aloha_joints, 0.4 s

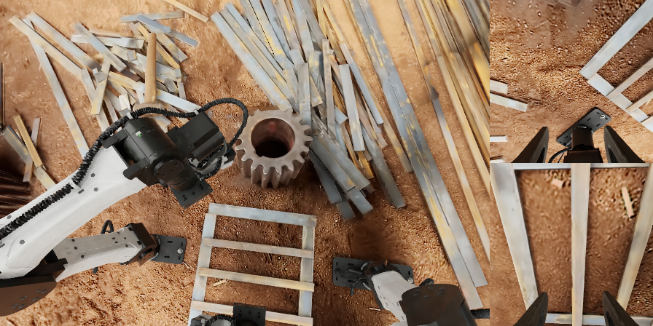R joints 113 101 75 -60 0 23, -131 9 78, -3 7 -100, 100 0 -3, 54. L joints -43 77 73 -86 0 7, 152 157 170, -1 0 -100, -77 -64 1, 53. Camera 49 -5 727, 29 9 -95, 12 -99 -6
[-0.748, 1.347, 1.266, -1.498, 0.006, 0.124, 0.57, 1.970, 1.768, 1.312, -1.046, 0.000, 0.398, 0.57]

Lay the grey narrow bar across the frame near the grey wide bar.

[-0.748, 1.347, 1.266, -1.498, 0.006, 0.124, 0.57, 1.968, 1.571, 1.582, -1.432, 0.011, 0.403, 0.58]
